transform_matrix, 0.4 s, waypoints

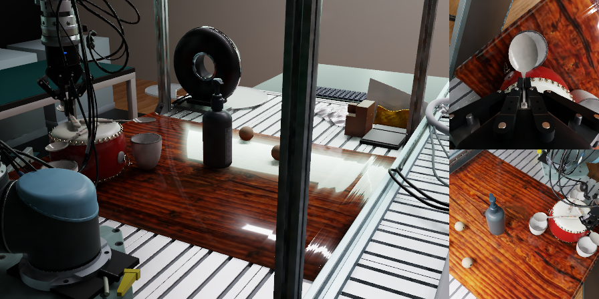R 353 328 136, 0 0 -100, 81 -58 -1, 5. Camera -516 -587 507, 81 45 -37, 49 -87 0
matrix: 0.580 0.815 -0.003 0.353 0.815 -0.580 0.004 0.328 0.001 -0.005 -1.000 0.136; gripper: 0.005

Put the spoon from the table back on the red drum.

matrix: 0.580 0.814 -0.006 0.353 0.814 -0.580 0.003 0.327 -0.001 -0.006 -1.000 0.132; gripper: 0.000
